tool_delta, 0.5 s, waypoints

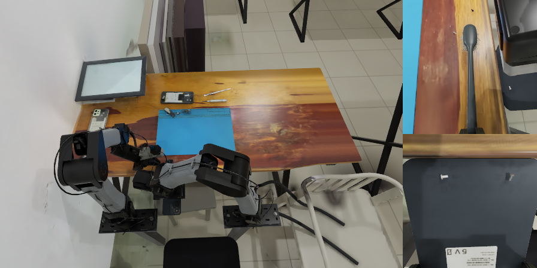R -129 892 270, 1 98 18, 100 -1 3, 73. L -191 853 379, 71 70 -3, -3 -1 -100, 8. Camera 890, -1 85 52, 100 1 0

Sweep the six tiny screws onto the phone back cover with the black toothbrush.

R481548508500496500494 L513465509501499497493
